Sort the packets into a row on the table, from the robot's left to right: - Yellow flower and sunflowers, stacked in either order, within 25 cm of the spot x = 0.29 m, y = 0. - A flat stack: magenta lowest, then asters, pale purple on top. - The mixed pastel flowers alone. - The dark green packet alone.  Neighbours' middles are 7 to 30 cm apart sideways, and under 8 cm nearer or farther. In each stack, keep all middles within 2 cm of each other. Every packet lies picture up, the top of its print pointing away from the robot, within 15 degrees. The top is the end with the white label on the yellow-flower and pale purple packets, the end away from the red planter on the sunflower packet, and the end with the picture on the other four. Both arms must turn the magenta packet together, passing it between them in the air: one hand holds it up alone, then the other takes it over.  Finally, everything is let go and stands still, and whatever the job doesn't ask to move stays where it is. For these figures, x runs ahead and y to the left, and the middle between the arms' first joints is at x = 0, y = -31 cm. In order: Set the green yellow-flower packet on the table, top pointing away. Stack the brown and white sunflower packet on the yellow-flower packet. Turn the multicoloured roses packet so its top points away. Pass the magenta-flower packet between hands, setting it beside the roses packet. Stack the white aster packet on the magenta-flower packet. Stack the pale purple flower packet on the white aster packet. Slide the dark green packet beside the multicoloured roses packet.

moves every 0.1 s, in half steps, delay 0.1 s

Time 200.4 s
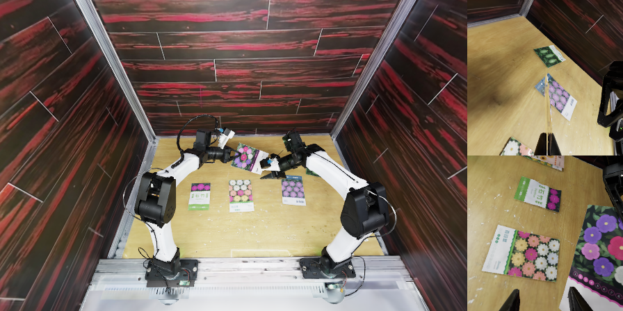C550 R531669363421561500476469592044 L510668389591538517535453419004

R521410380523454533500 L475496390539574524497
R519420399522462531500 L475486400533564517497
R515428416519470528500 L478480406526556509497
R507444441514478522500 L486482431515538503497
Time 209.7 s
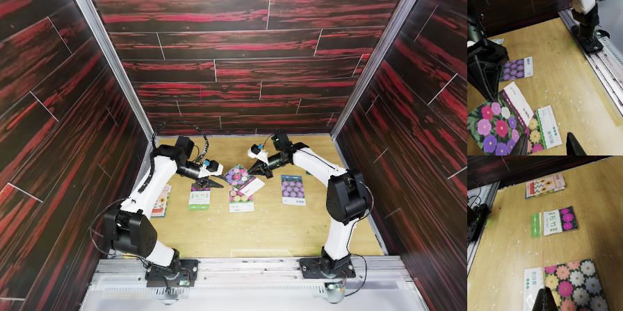C550 R518674370412546489503528596002 L494654346587549490480515403035

R470470523457542526499 L500510503491500502500
R462472527448548529499 L500508503493500501500
R442488528438552526499 L500508503493498501500
R427506531431556524499 L500508503493498501500
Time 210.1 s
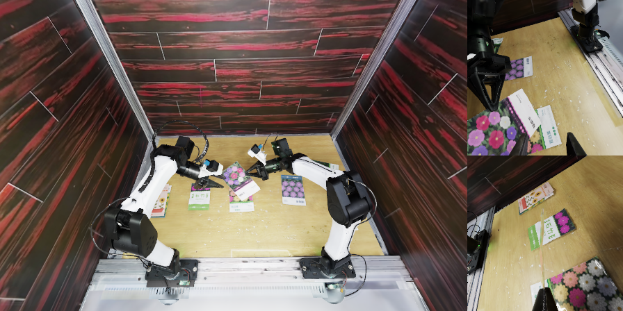C550 R513679372408538497520554582002 L494654346587549489480515403035

R407504530430560526499 L500508503493500501500
R395506532427562528499 L500508503493500501500
R377492532427564531499 L500508503493500501500
R362472536429566534499 L500508503493500501500
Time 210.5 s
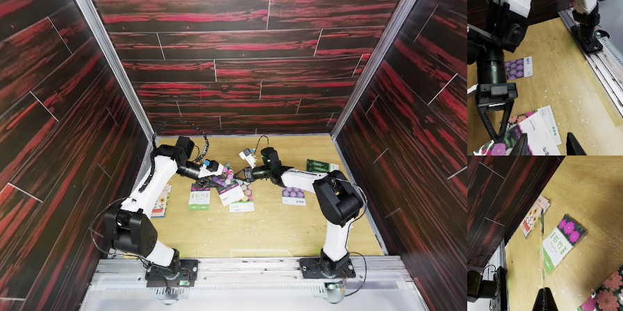C550 R497685372406533507532581550002 L494654346587549490480515403035

R355476527432566532499 L500508503493500501500
R351484520435566529499 L500508503493500501500
R381494515444560524499 L500508503493500501500
R412506514452552520499 L500508503493500501500
